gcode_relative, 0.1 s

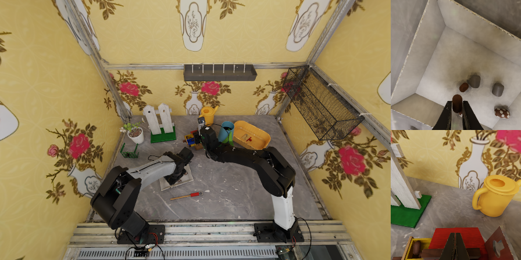R 488 42 154, 90 31 -32, 32 -95 0, 0. L 250 180 38, 17 18 -97, 70 -71 -1, 12. Camera -59 61 802, 64 0 -77, -1 -100 -1

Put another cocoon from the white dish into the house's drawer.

T2 G91 G1 X8.8 Y-1.6 Z6.3 A-0.7 B-1.0 C-3.7 S10.8
